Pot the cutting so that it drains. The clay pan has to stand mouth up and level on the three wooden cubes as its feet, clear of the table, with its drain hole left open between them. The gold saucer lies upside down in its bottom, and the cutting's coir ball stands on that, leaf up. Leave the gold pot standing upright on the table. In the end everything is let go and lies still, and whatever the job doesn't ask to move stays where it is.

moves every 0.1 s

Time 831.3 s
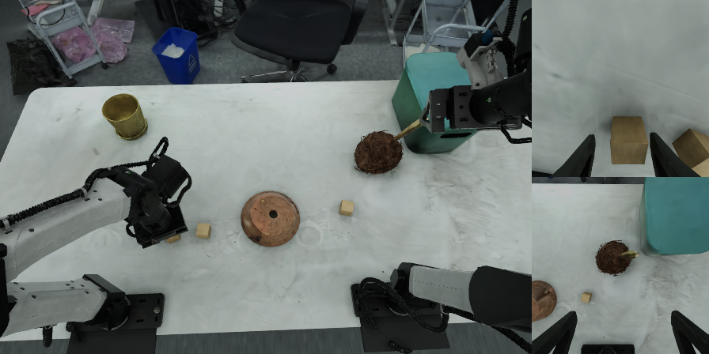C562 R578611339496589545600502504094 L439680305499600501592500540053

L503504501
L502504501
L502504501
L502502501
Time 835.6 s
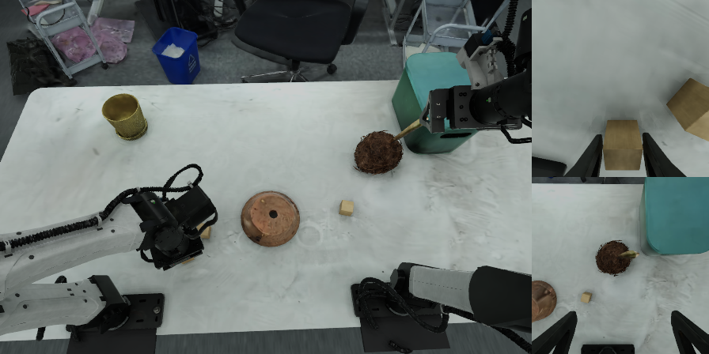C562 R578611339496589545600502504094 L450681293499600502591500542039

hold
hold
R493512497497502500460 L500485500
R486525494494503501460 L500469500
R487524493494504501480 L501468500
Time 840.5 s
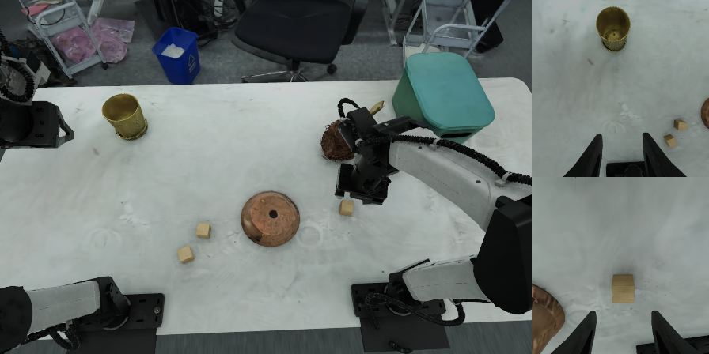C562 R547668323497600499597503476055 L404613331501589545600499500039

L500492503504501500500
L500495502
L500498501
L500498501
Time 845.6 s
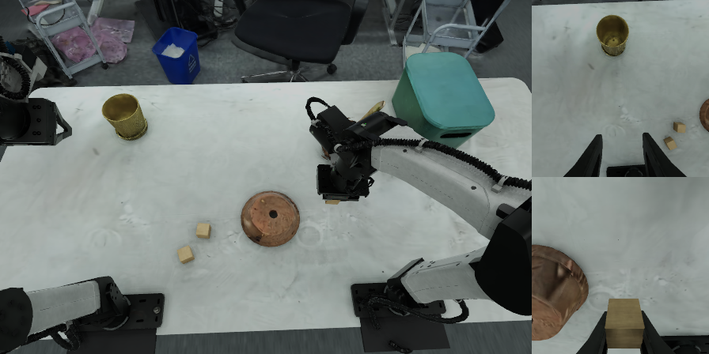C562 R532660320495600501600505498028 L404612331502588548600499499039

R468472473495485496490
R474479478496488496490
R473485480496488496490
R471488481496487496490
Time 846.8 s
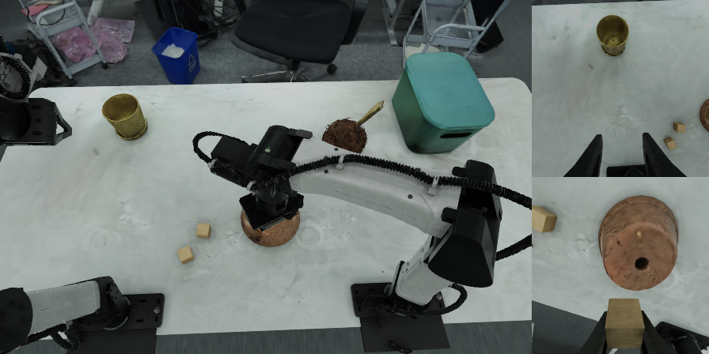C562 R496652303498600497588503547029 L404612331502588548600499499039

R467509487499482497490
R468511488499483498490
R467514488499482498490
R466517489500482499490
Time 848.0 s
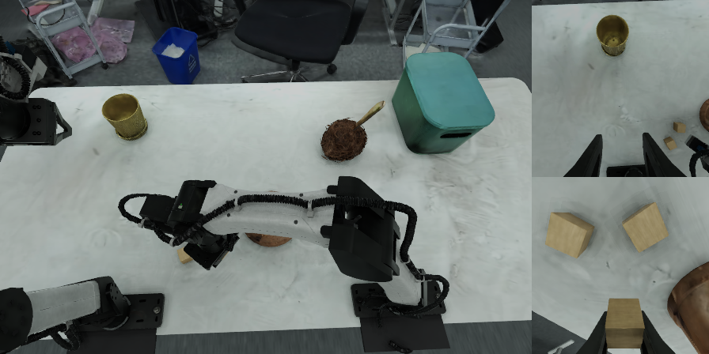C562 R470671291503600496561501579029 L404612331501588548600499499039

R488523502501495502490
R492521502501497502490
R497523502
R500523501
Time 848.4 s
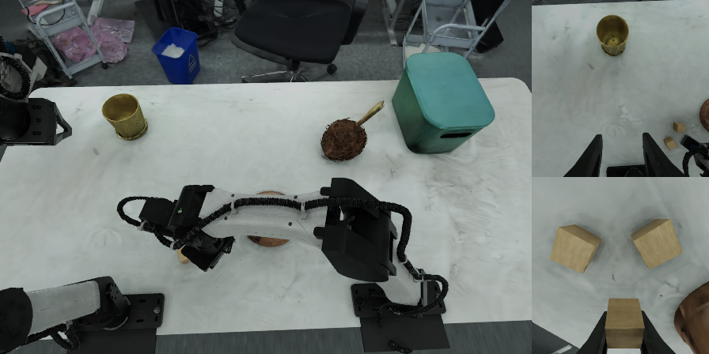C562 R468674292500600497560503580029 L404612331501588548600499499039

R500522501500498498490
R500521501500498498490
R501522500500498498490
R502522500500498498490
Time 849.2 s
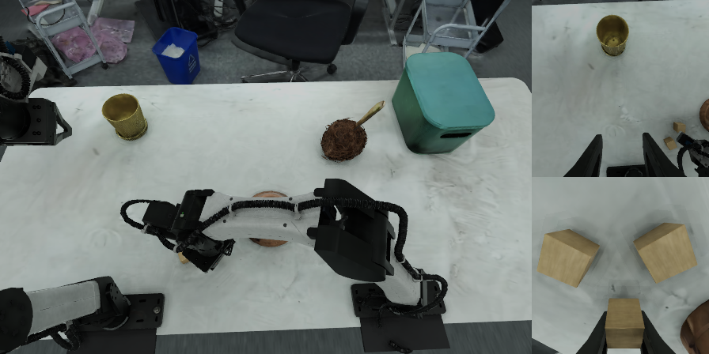C562 R467678292499600497560503580029 L404612331501588548600499499039

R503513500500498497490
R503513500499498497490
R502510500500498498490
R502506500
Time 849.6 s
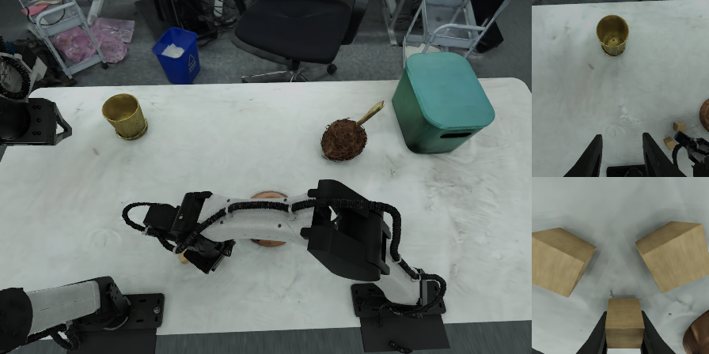C562 R468681292501600496559502581029 L404612331501588548600499499039

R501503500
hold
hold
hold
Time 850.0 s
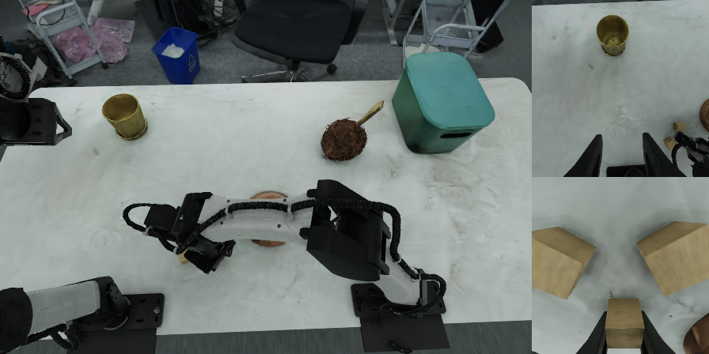C562 R468681292501600496558502581029 L404612331501588548600499499039

hold
R501500501500500499514
R501500501500500499513
R501500501500500499511
hold
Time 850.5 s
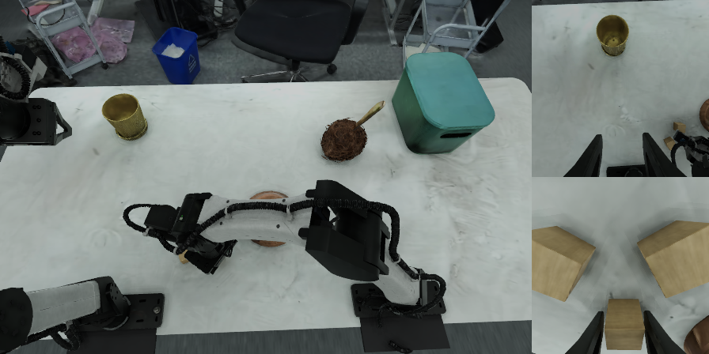C562 R468682292501600496558502582040 L404612331501588548600499499039

hold
R500498501
R500486501
R500474501
R500459501
R501449500
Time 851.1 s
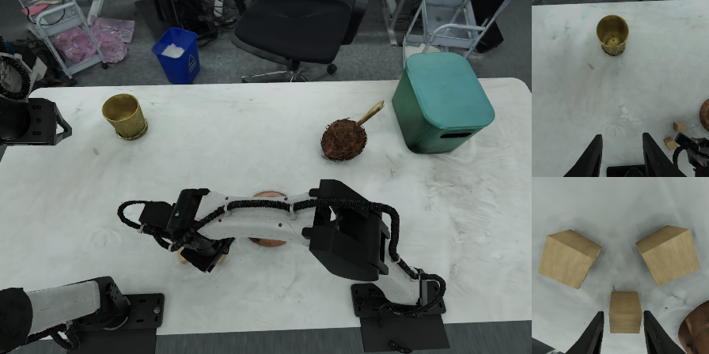C562 R467676292501600497558502582040 L404612331501588548600499499039

R504447500
R507447499
R509460498
R511473498
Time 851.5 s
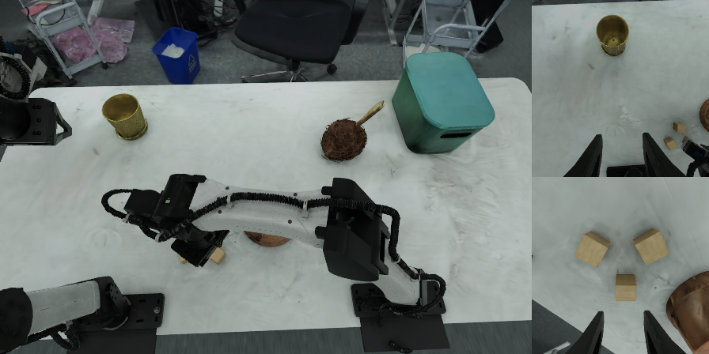C562 R466666292501600497558502582040 L404612331501588548600499499039

R510482498
R507484499
R505484499
R503484500
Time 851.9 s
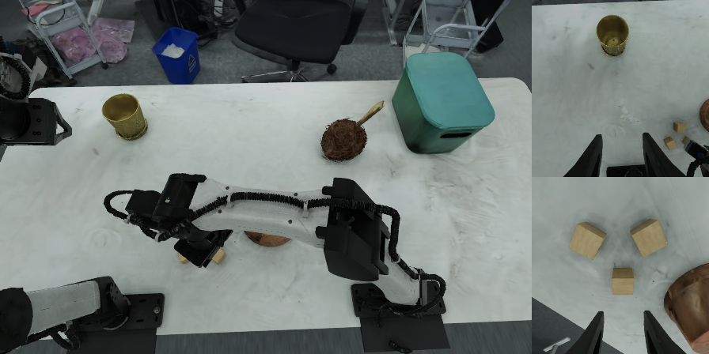C562 R468665292504600496558501582040 L404612331501588548600499499039

R501484500
R500484500501500504500
R499486501501500504500
R500490501
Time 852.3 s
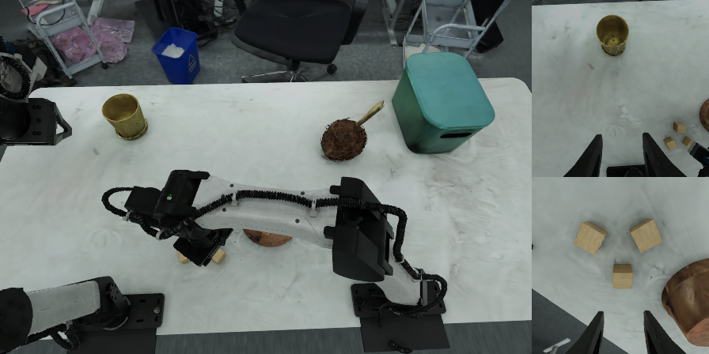C562 R468662292502600496558502582040 L404612331501588548600499499039

R500497500
R500503500
R500505500
R500505500
R500505500
R500504500
R500504500
R500504500
R500504500
R500504500
R500504500
R500504500
R500504500
R500504500
R500504500
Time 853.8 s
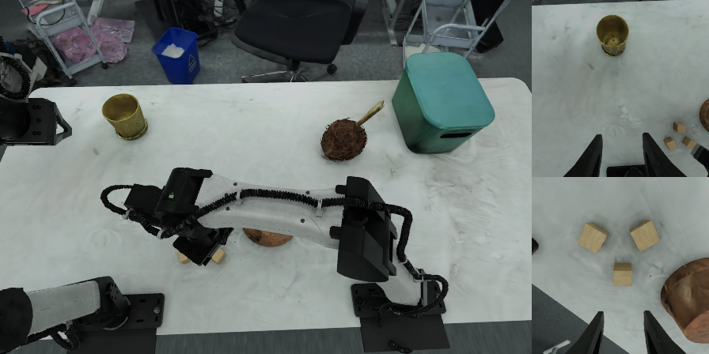C562 R468660292500600497558502582040 L404612331501588548600499499039

R513499507500503500519
R526495513501507500519
R525490513501507501510
R523474520503509507500
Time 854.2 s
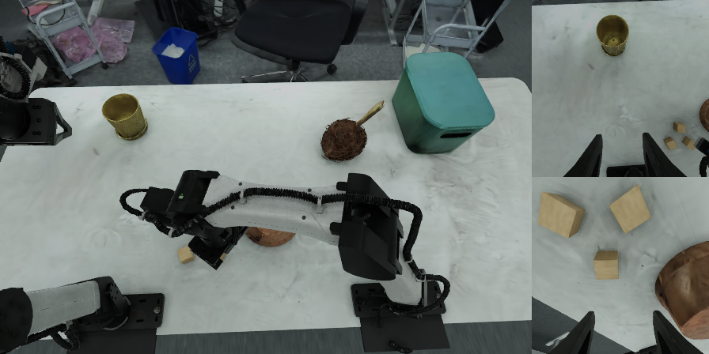C562 R476664293508600495560499580058 L404612331501588548600499499039

R523467523504511510500
R532468524504512509500
R522475519504510508500
R521479519504510507500
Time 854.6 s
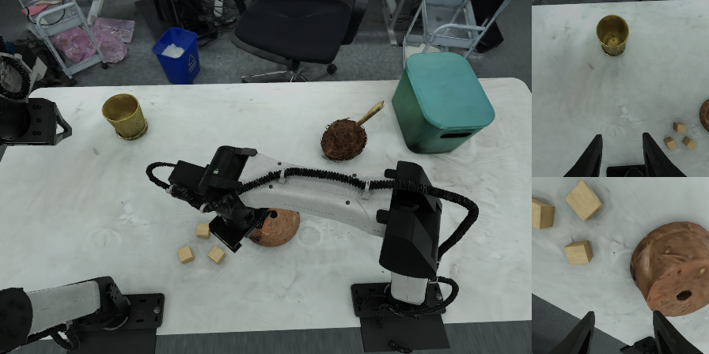C562 R485658299504600497567500574058 L404612331501588548600499499039

R520483518504510507500
R524484518503510506500
R516484516504509507500
R511487514504507507500
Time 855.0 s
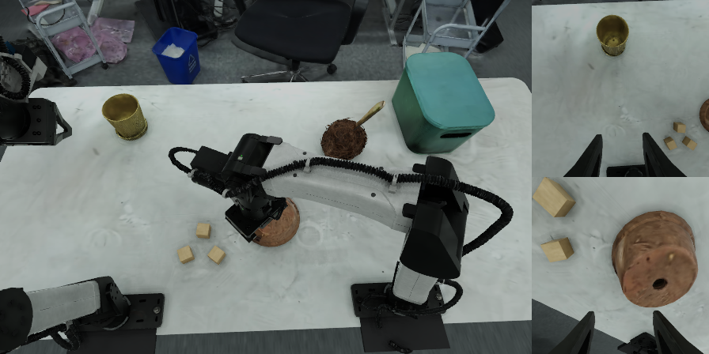C562 R492656303503600497572500569058 L404612331501588548600499499039

R509491512504506507500
R510493512503507506500
R509492513503506506500
R505490511504505507500
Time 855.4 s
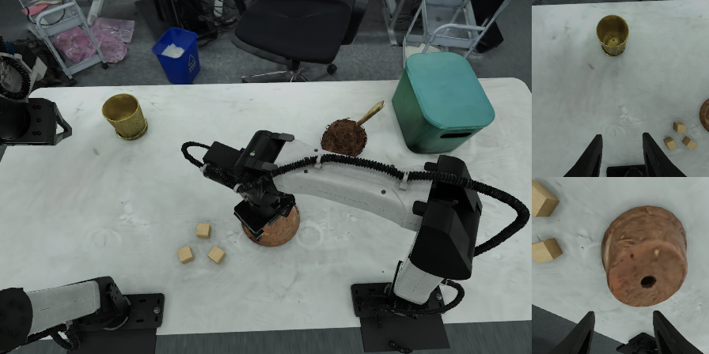C562 R496657305503600497575500566058 L404612331501588548600499499039

R503493509504504507500
R501495508504504506500
R499497508503503506500
R498498508503503506500
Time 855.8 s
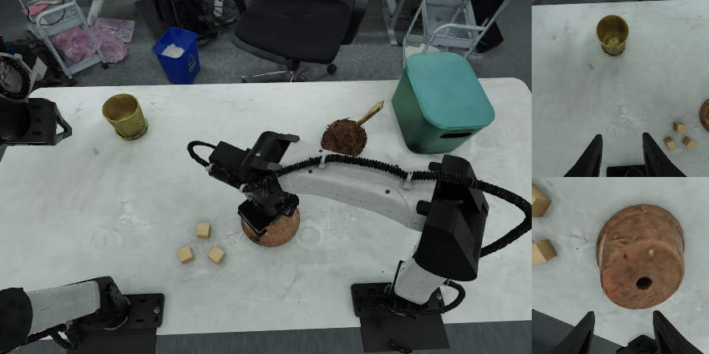C562 R498659306502600498576500565058 L404612331501588548600499499039

R498496507503503506500
R498494507503503506500
R497491506503502506500
R497490506503502506500
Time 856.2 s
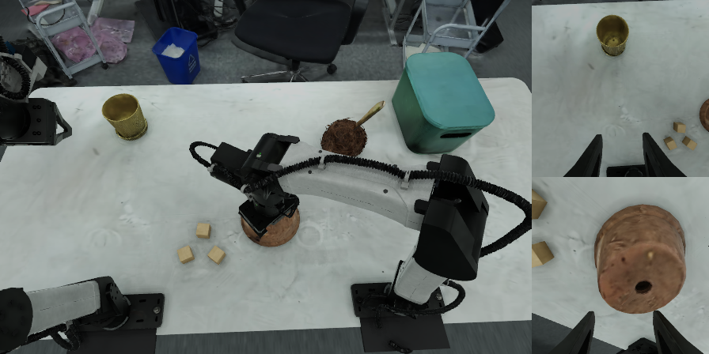C562 R498660307502600498576500565058 L404612331501588548600499499039

R497490505503502506500
R498490505503502506500
R498491504503502505500
R498494503502502503500
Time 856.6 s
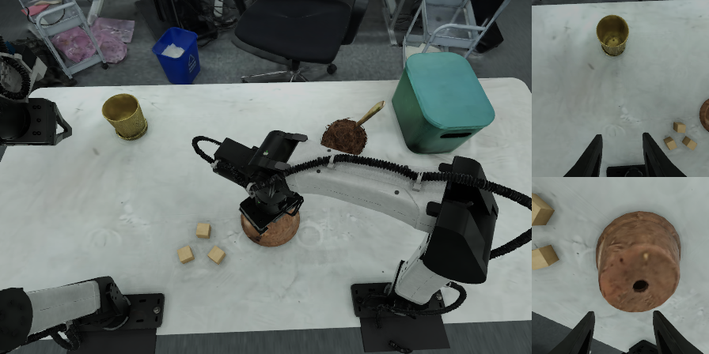C562 R497658308497600500577502564058 L404612331501588548600499499039

R498498501
hold
hold
R498500501500505500500
R497499502500509500500
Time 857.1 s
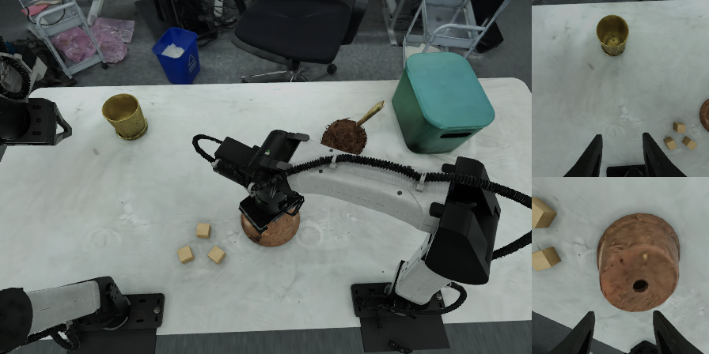C562 R497657308496600501578502562058 L404612331501588548600499499039

R494498503500514500500
R492497504500517500500
R490496504500518500500
R490497504500517499500
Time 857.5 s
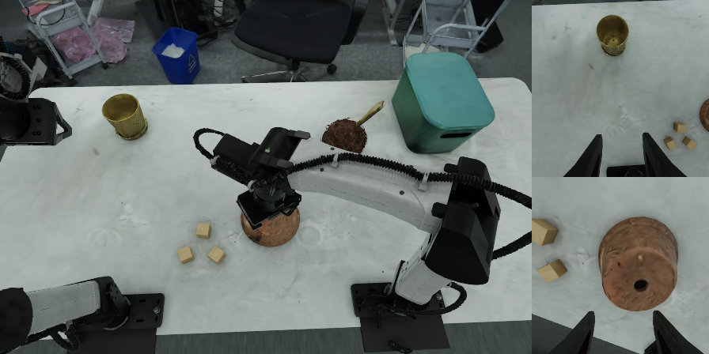C562 R495655309494600503587504549058 L404612331501588548600499499039

R492501502499515498500
R495504501498513496500
R497504500498511496500
R497503500498509496500
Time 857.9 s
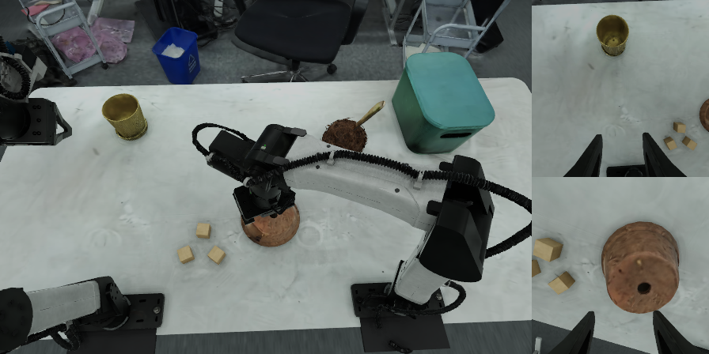C562 R493655310493600504593505538058 L404612331501588548600499499039

R499509499498506496500
R499515499498503495500
R500519499498502495500
R500521499498501495500
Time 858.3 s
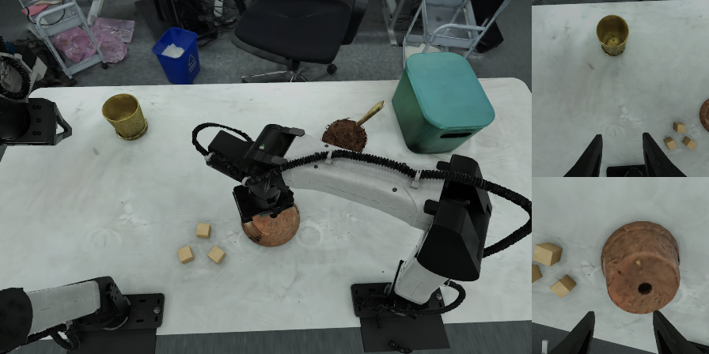C562 R493656310493600504594505534058 L404612331501588548600499499039

R500520499498500495500
R500520499499500496500
R499521499499500496500
R500522499499500496500
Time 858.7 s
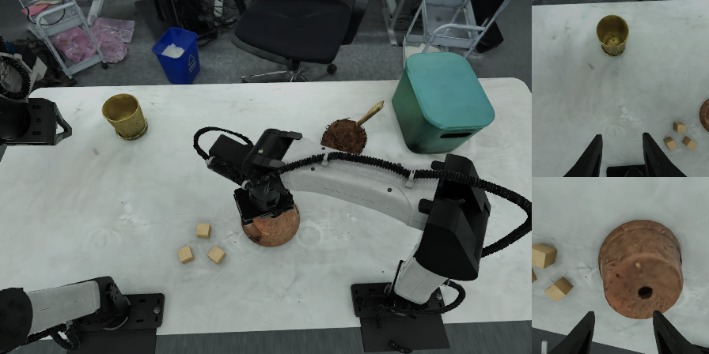C562 R494658310494600504594504533058 L404612331501588548600499499039

R499521500499500496500
R499519499498499496500
R499516499498499496500
R499514498498499496500
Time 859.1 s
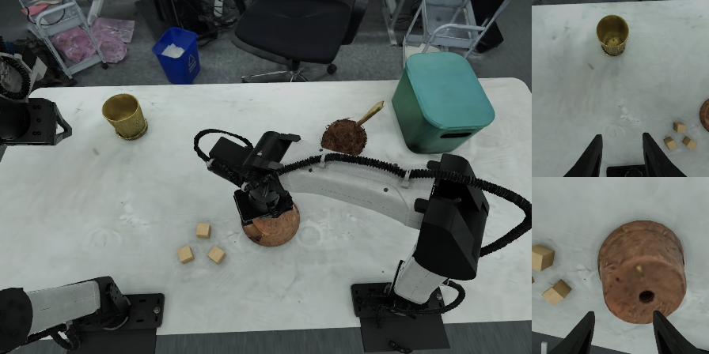C562 R493660311494600504594504533058 L404612331501588548600499499039

R500514498498499496500
R500514498498499496500
R500514498498499496500
R501512498498499496500
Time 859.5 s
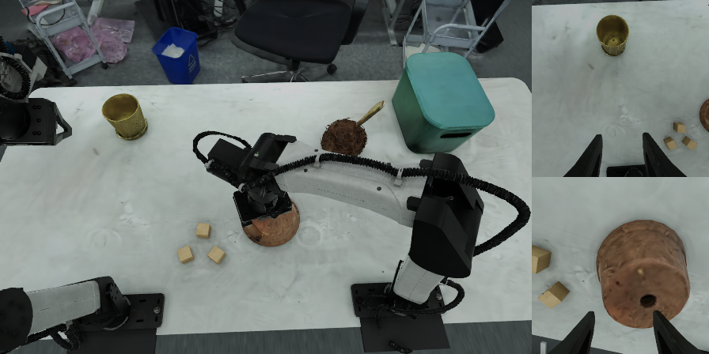C562 R493662311496600503594503533058 L404612331501588548600499499039

R501507498
R500502498
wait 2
R500501498
R499502497501498500500
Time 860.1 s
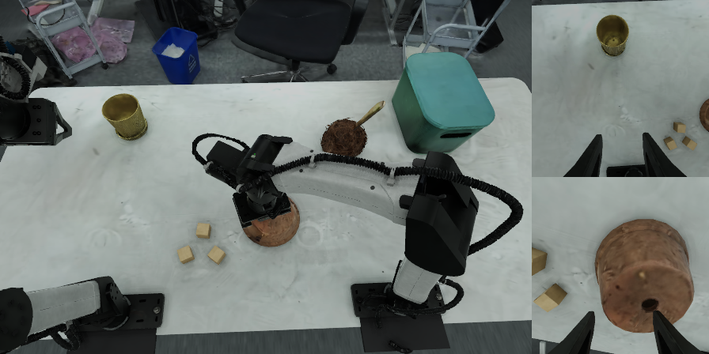C562 R493663310497600503594502533058 L404612331501588548600499499039

R499506497
R499508499
R498508501
R497508503
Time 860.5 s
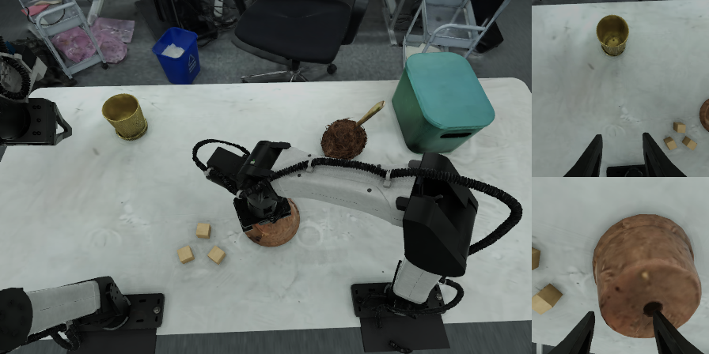C562 R493666309498600503594501534058 L404612331501588548600499499039

R497508503
R497509503
R499509502
R499509502
R499509502
R499509502
R499509502
R499509502
R499509502
R499509502
R499509502
R499503501
R499497501
R499491500
R499486500
R499480499
R499474499
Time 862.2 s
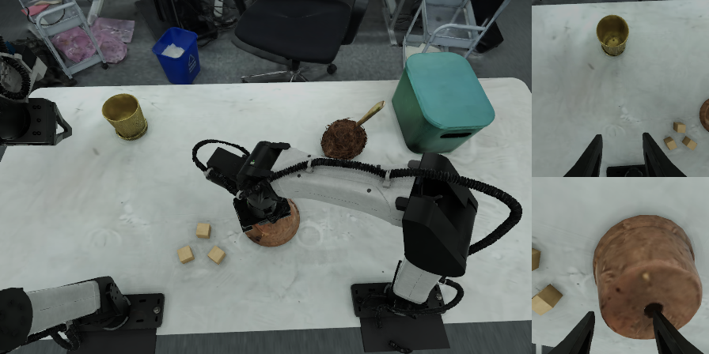C562 R493665309497600503594501534058 L404612331501588548600499499039

R499479500
R499485501
R501492502
R500494503
R500496504
R500496504
R500496504
R499496504
R499496504
R499496503
R499496502
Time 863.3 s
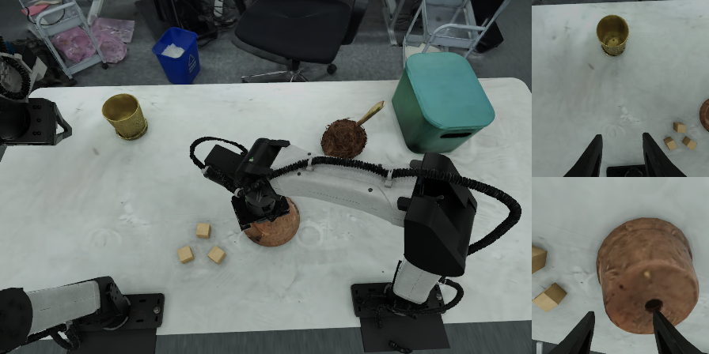C562 R492664310497600503594502535058 L404612331501588548600499499039

R499496502
R500497501
R501498501
R502500500
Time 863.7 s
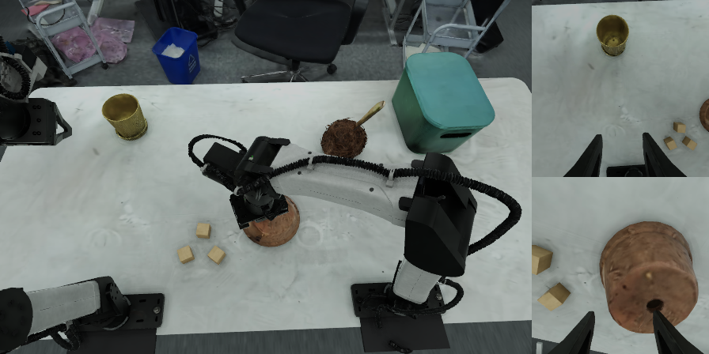C562 R491663310496600504593503535058 L404612331501588548600499499039

R503500500
R502500500
hold
hold
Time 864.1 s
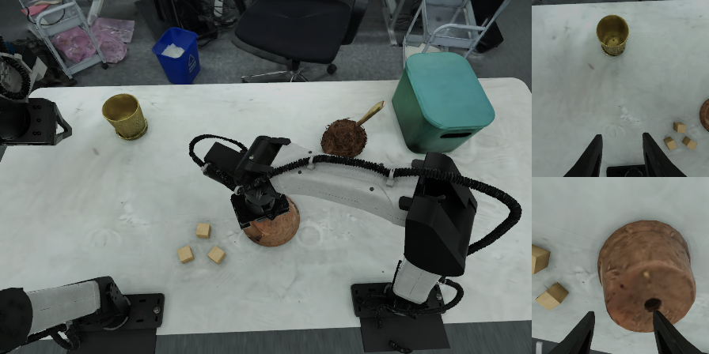C562 R492663310497600503594502535058 L404612331501588548600499499039

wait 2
R500502501
R501505503
R501508503
R500511502
R499513501
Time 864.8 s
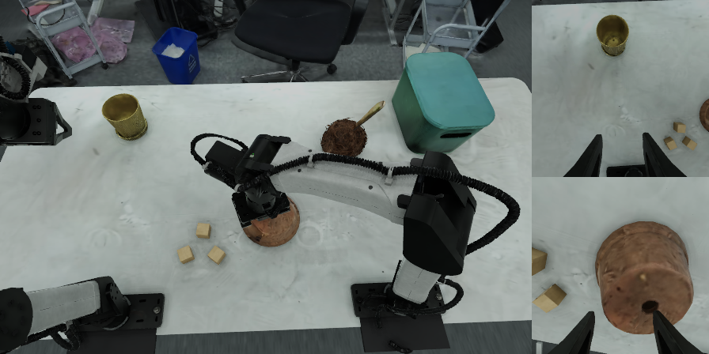C562 R493663311497600503594502535059 L404612331501588548600499499039

R499515500
R499517500
R499519500
R498516501
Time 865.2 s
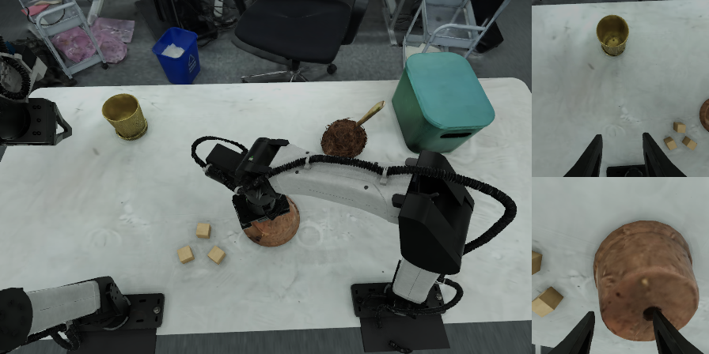C562 R493666311498600503594501535059 L404612331501588548600499499039

R498513501
R498510501
R499509500
R499509500
R499509500
R500509500
R500509500
R500509500
R500509500500500500460
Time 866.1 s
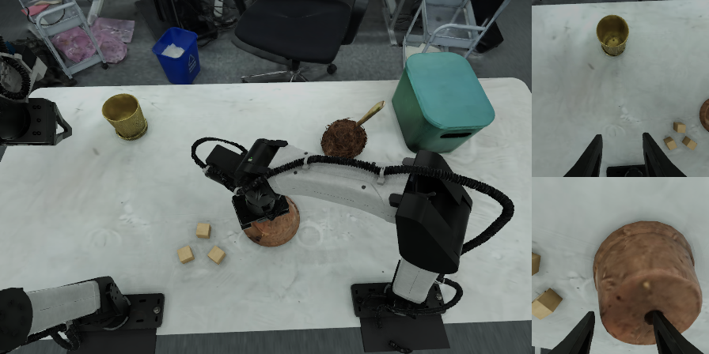C562 R493667311498600503594501535051 L404612331501588548600499499039

R500509500500500501460
R499508501500500501460
R499509501500500501460
R499509501500500501460
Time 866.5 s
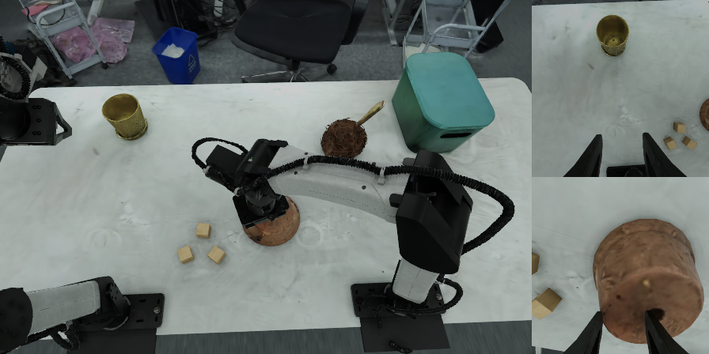C562 R493667311498600503594501535043 L404612331501588548600499499039

R499509501
R499509500
R499505501
R499502501
R499499501
R499496501
R499493501
R498490501
R497487501
R497484501
R497485501
R497485501
R498485501
R498485501
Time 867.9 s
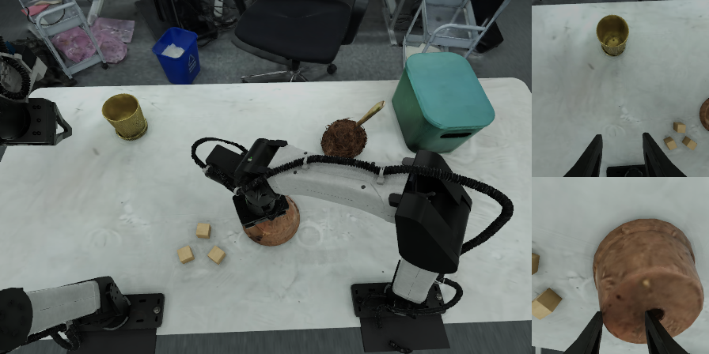C562 R493666311498600502594501535042 L404612331501588548600499499039

R498485501
R498486501
R499490499
R500494498
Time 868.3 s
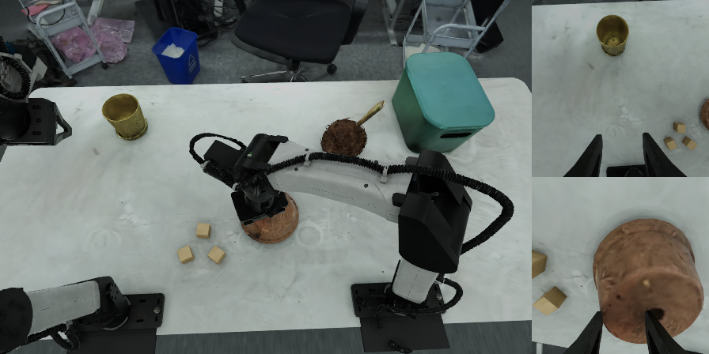C562 R492664312498600503594501535042 L404612331501588548600499499039

R500495498
R499495499
R498495500
R498496500
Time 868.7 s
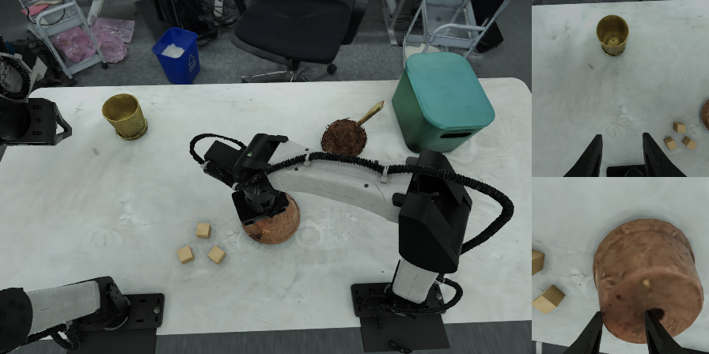C562 R493664311498600502594501535042 L404612331501588548600499499039

R498496500
R498496500
R498496500
R498496500
R499497500
R499497500
R499498500
hold
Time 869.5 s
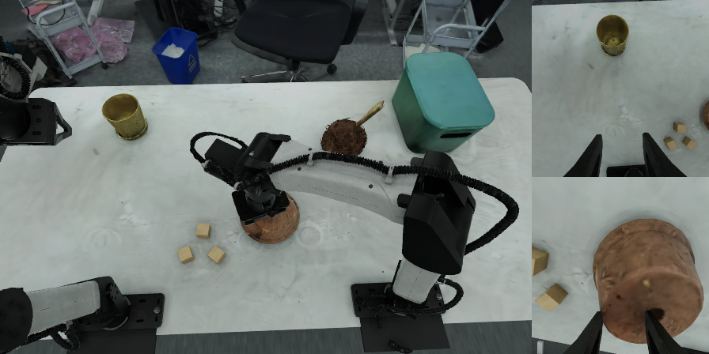C562 R492663311497600503594502535042 L404612331501588548600499499039

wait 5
R499504501
R499507501
R499507501
R499510501
R500513501
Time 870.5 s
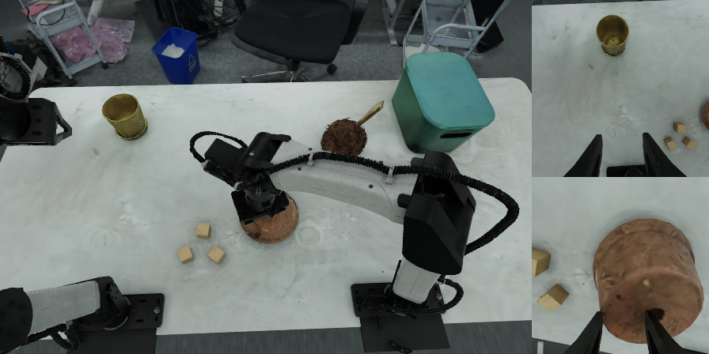C562 R492663311496600503594503535042 L404612331501588548600499499039

R500513500
R502513499
R503512499
R503512499
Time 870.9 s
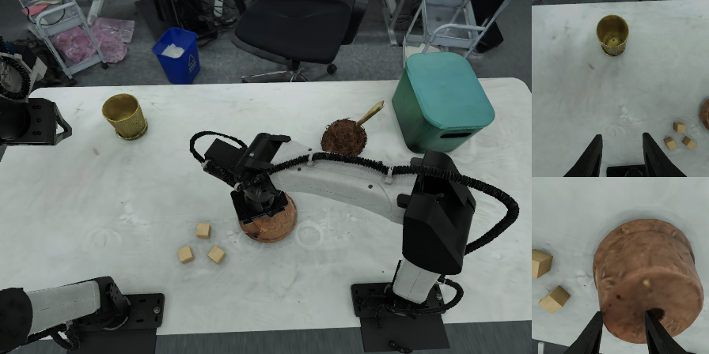C562 R491663312495600504594503535042 L404612331501588548600499499039

R503512499
R503512499
R503510499
R502507499
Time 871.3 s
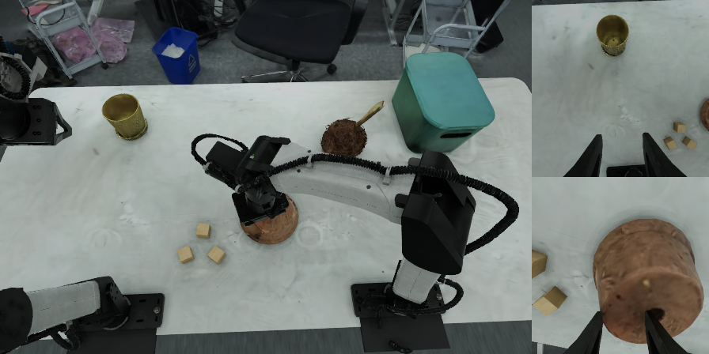C562 R492665311496600503594502535042 L404612331501588548600499499039

R500505500
R500504500
R500504500
R501504500
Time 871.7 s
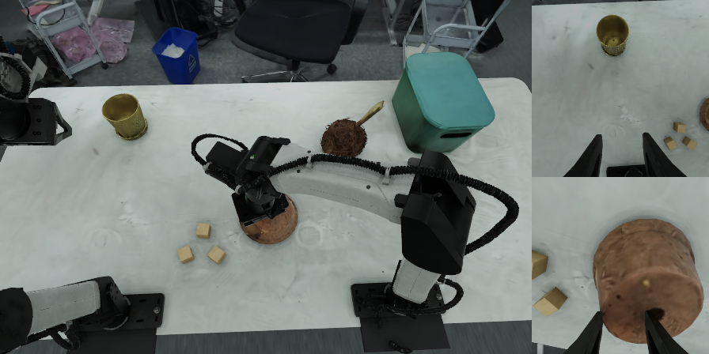C562 R492665311496600503594503535042 L404612331501588548600499499039

R501504500
R501504500
R501504499
R501503500
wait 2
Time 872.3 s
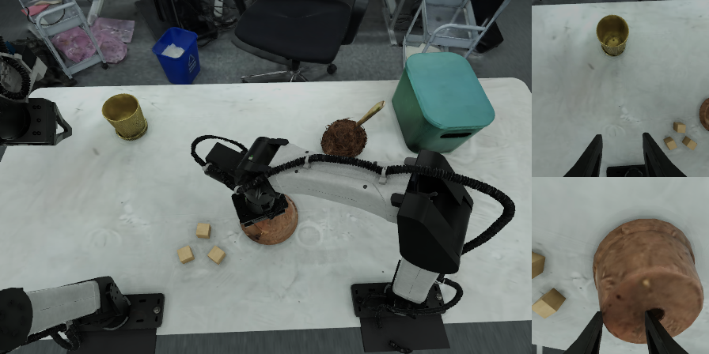C562 R492666311497600503594502535042 L404612331501588548600499499039

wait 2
R500500500500500500517
R500500500500500500517
R501500500500500500516
hold
